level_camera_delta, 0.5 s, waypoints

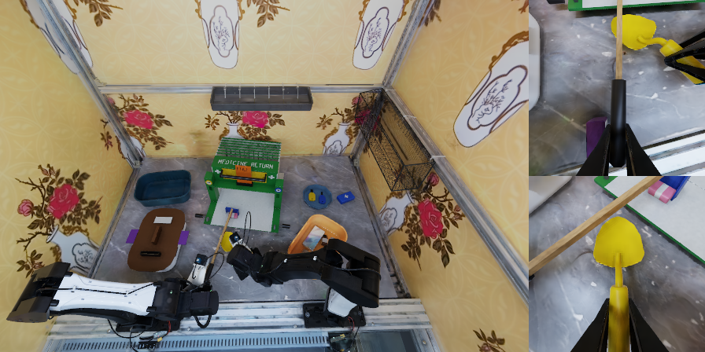R -79 856 312, -38 79 48, 80 1 60, 23. L -199 837 222, 13 81 57, 97 0 -23, 18. Camera 895, 1 77 64, 100 -1 0

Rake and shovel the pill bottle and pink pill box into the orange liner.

R507514525499500499477 L502496479498500502482
